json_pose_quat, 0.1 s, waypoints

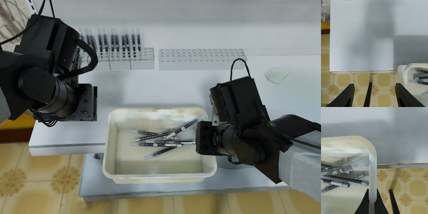R 305 -138 89, 50 12 -86, -3 -99 -16, 7. L 352 151 158, 47 1 -88, -1 -100 -1, 62. Camera 55 -2 561, 59 -5 -81, -6 -100 2
{"right": {"position": [0.305, -0.138, 0.089], "rotation": [0.071, -0.963, 0.037, -0.258], "gripper": 0.007}, "left": {"position": [0.352, 0.151, 0.158], "rotation": [0.004, -0.971, 0.005, -0.240], "gripper": 0.062}}

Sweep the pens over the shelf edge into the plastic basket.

{"right": {"position": [0.340, -0.136, 0.093], "rotation": [0.084, -0.962, 0.020, -0.260], "gripper": 0.000}, "left": {"position": [0.352, 0.151, 0.157], "rotation": [0.005, -0.971, 0.004, -0.241]}}
